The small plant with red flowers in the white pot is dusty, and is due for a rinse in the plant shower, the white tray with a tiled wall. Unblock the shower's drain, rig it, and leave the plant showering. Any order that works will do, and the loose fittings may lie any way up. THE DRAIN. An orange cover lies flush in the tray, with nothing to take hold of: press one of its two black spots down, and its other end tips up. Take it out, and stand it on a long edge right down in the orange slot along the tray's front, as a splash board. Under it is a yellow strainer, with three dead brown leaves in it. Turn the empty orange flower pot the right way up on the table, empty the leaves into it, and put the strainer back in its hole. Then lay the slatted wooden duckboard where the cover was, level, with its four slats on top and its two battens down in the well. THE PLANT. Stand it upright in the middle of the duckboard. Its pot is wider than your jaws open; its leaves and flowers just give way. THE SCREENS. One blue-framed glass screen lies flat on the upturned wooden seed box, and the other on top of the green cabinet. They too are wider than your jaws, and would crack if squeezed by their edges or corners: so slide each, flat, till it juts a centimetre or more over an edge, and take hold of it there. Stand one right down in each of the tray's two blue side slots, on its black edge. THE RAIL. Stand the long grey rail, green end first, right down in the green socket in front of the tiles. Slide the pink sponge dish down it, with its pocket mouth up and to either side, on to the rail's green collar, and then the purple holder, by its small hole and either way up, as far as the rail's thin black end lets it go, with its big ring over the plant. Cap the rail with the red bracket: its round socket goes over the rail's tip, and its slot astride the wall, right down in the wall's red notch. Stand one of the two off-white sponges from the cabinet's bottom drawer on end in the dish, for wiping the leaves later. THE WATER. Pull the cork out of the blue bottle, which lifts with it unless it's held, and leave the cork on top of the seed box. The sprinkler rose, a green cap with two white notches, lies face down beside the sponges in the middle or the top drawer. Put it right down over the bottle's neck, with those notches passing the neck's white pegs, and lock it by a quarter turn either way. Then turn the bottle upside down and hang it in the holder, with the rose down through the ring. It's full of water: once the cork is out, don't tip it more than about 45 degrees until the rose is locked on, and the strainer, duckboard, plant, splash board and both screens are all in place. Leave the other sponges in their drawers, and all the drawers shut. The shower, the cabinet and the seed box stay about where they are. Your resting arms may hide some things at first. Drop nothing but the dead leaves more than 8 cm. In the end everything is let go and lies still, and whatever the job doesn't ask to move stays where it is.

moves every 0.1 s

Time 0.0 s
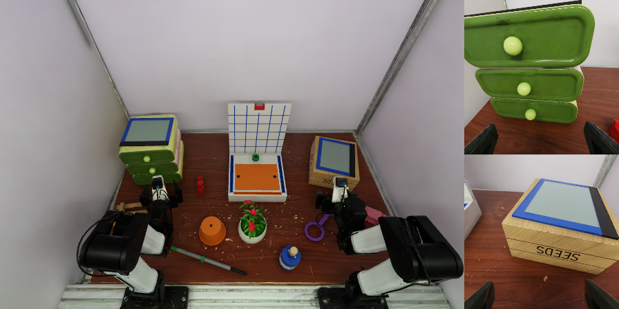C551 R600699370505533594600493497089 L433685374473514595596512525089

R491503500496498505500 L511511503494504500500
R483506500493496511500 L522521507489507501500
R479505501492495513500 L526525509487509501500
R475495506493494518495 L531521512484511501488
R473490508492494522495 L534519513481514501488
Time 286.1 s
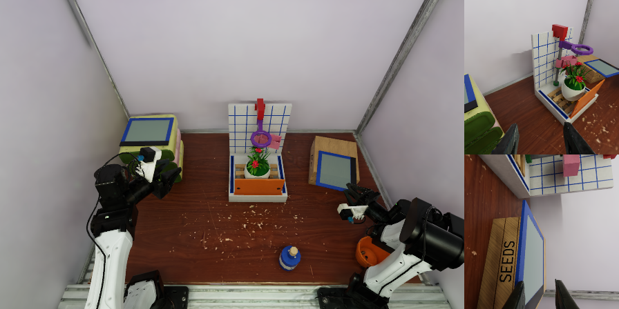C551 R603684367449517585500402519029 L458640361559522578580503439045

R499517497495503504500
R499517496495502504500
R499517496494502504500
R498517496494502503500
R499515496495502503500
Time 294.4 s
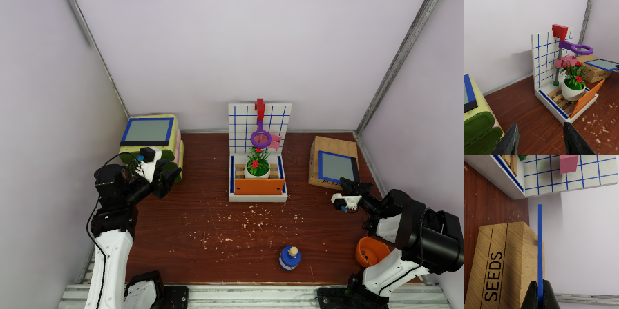C551 R599681374451519585503403523004 L458640361559522578580503439046

R499498498
R499499498
hold
hold
hold
R498485499499499501497 L504498498493497497500
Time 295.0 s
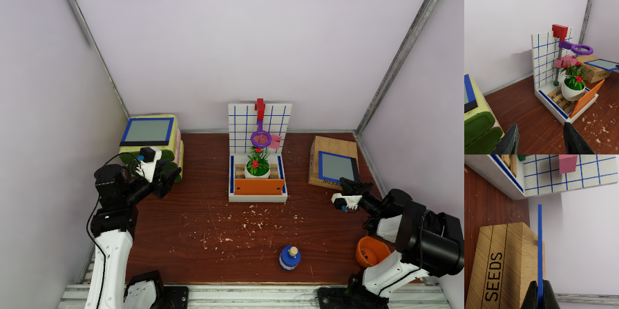C551 R599681374451519585504403524004 L458640361558522578580502440046

R497471498497499502497 L508496497486493493500
R489460499499499503497 L511490496482492491500
R483455502502499503497 L510485496482490491500
R478459504503500504497 L507486496482490491500
R475464503502500506497 L507490496482490492500
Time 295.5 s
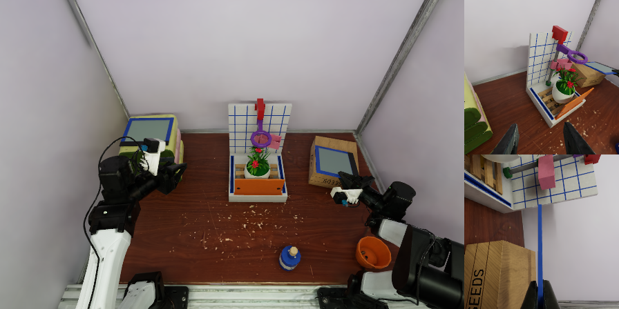C551 R592668372447518583509404527004 L463634359556530577582486445046

R474462503504501506497 L508492497482490492500
R474461504506501505497 L508492497483491492500
R474460503507501505497 L508490496484491493493
R474459502508501506497 L508489496485490493493
R473458501509501506497 L509489496485491493500
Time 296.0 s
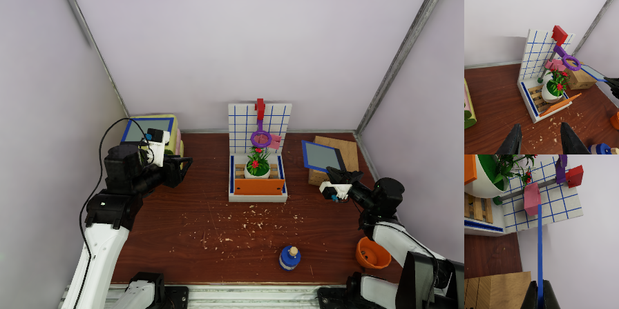C551 R578658371443513581516405527004 L469629358554539575584471454039

R472456499511500507497 L509489496485491493500
R472455498512500507497 L509489497485491493500
R473455498512501508497 L510490497485491493500
R474452497514501509497 L510490496486491493493
R473449495515501510497 L510489497486491494493
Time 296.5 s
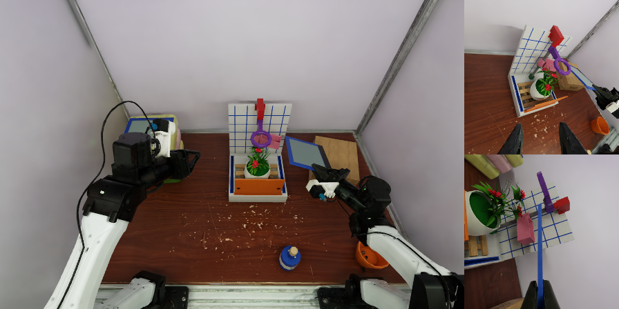C551 R563650368437506577524407527004 L475623357553546571584458465035

R474446495517502510497 L510489497486491494500
R474444493517502511497 L510489497486491494500
R475442492518502512497 L511492497486491493500
R477440492518502513497 L511493497486491494500
R476438491519502515497 L511492497486491493494
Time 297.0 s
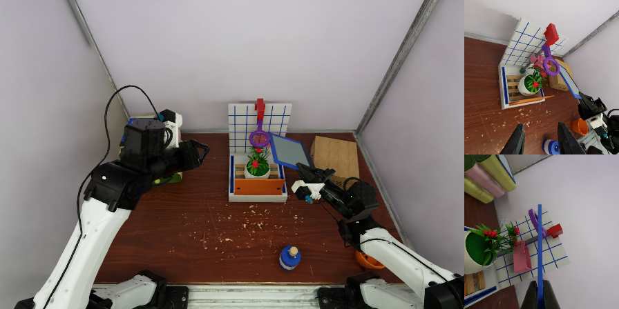C551 R549643364432496573532408525004 L482617356553552567581446477032

R476435490520501516497 L511491497487491493494
R475433489520501517497 L511492497487491493500
R475436489519501518497 L512491496487491493500
R475440488518501519497 L513491496486490493500
R481445490516501518497 L511493496487491493500
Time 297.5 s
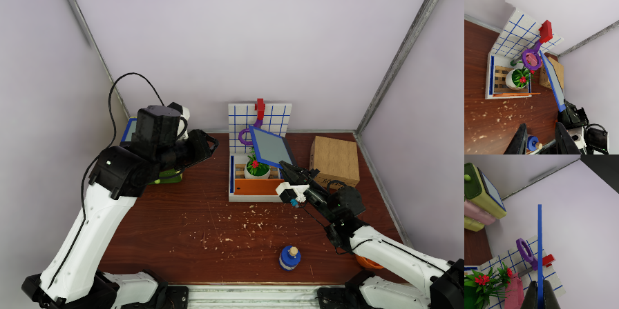C551 R533633358428481567541411520004 L489611355554556563577436491028

R481446489516502519497 L513491497487490492500
R483445489516502520497 L513490497487490491500
R489448490515503518497 L511491498490492492500
R493453492513503517497 L507498500492493495500
R496457493512503516497 L504502500493495497500
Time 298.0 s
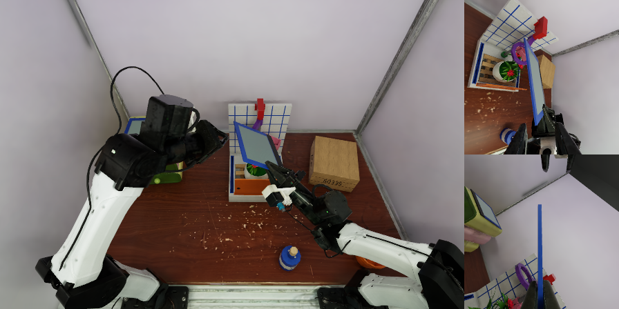C551 R523627354429471564549415517004 L494607354556557560570428503028

R494460492512502515497 L506502501495496498500
R495464492511501514497 L505501502496497499500
R498465493511501513497 L505501502497497499500
R501464494510502513497 L503500502498498499500
R501464494510502513497 L503501502
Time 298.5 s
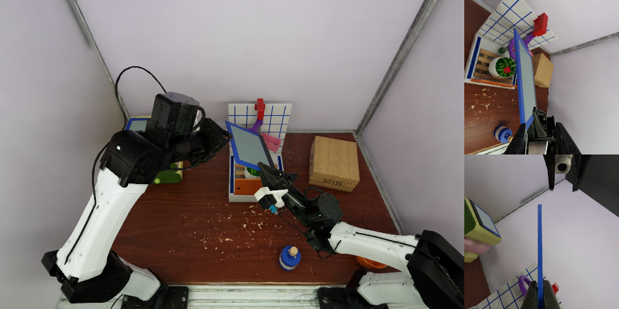C551 R518626352428467562553417517004 L496607354556558559568427507028

R501465494510502513497 L503500502498498500500
R501466494510501512497 L504500502
R502468495509501512497 L504501502
R504468496509502511497 L501503501
R506468496509502511497 L500503501
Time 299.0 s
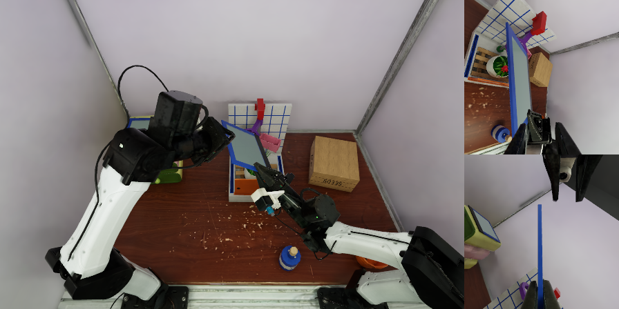C551 R516625351428465560555418517004 L498606354557558558567426508028

R507469497509502510497 L499502501
R508470497509502510497 L499502502
R508470497508502510497 L499501502
R507471497508502510497 L500502501
R507473497508502509497
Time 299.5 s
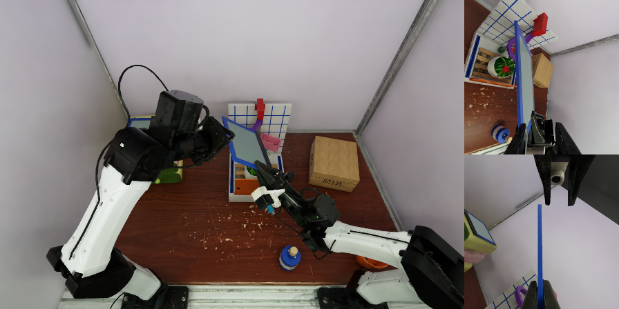C551 R516622351430461560557419514004 L498606355556559559567427509028

R506479497506502507497
R505486497505501505497
R504491497503501503497
R502495498
hold
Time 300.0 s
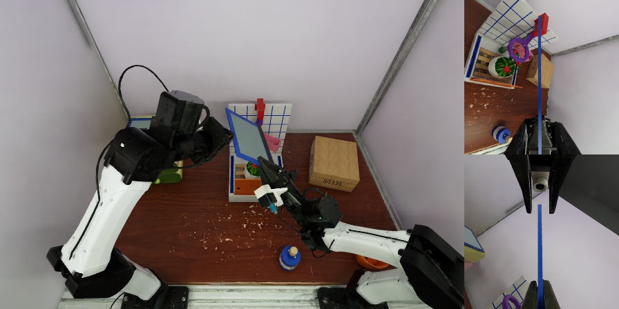C551 R518617350433454559562422510004 L498607355555559559568427509028

hold
hold
hold
L505503507501501498500
L509505514502501498500
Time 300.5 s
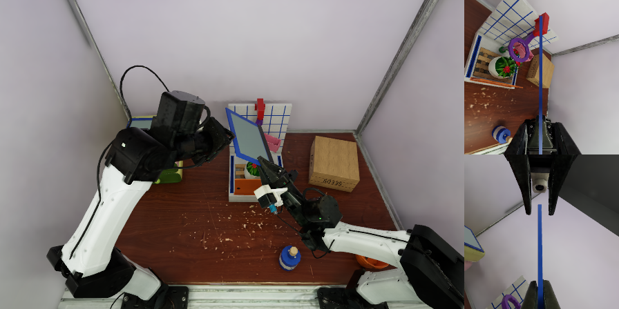C551 R518617349434454559562422509004 L498608355555559559568427510028

L508503513502501497500
L509500512503502497500
L508501512503502497500
L507504513
L506503510
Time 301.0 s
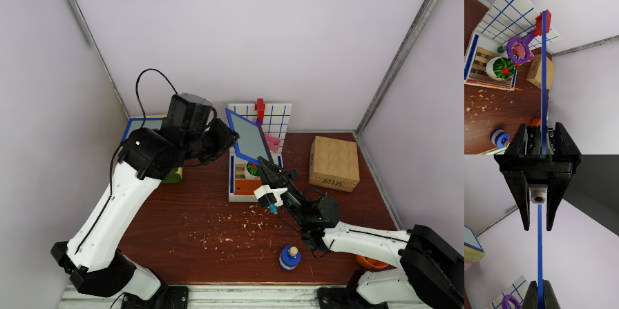C551 R518618350433454559562422509004 L501612359556559558568427510028

L506500509
L506499509
L506501509
L507503509501502500500
L507504508
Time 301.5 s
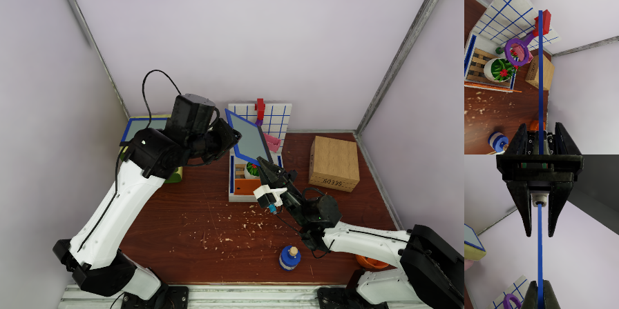C551 R518618350433455559562422510004 L503613361556559558567427510028

L507503507
L504499504
L503496503502502499500
L502497502
L502496502
L502496502
L502496502
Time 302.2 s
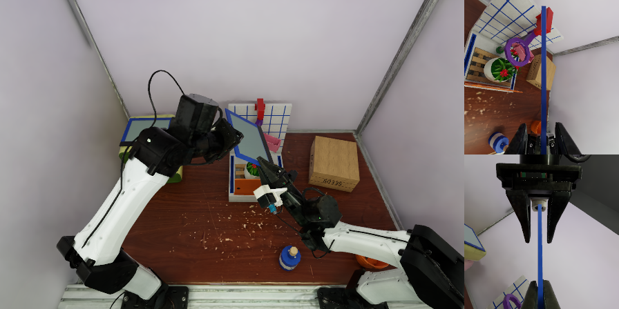C551 R518618350433455559562422510004 L504615361556560558568427510028

L502496502
L501496502
L500496501
L500496501
L499497500
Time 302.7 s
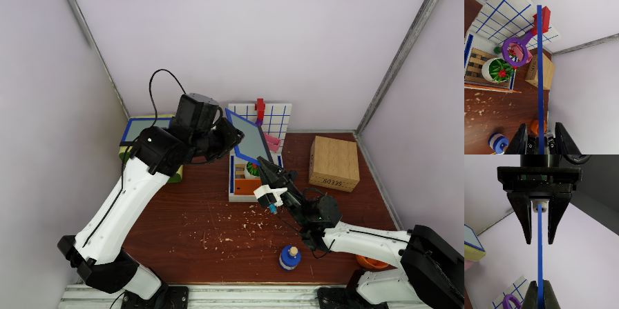C551 R518618350433454559562422510004 L504614362557559557568427508028

L499497500
hold
L499499500501500500472
L500500500500500500472
L500501500500500500491
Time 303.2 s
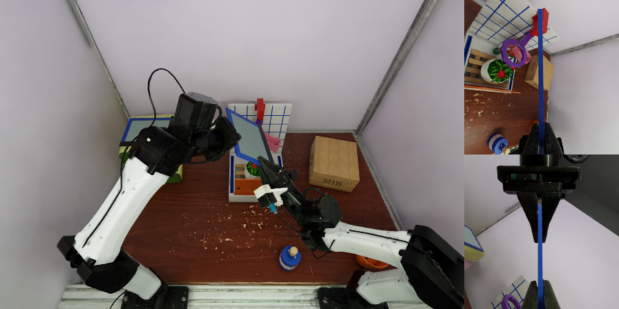C551 R518617350434454559562422509004 L504613362557558558567426508004

hold
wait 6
R500501500500499500527
R500501500500500500527
R500502501500500500519
R499506502 L500495499
